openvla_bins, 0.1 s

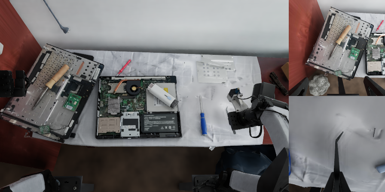R 349 105 847, -9 27 96, 98 -14 14, 10. L -376 -36 597, -4 -9 100, 100 -1 4, 95. Camera 852, 4 -39 -92

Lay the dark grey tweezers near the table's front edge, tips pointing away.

128 130 130 128 129 130 14 128 128 128 128 128 128 255
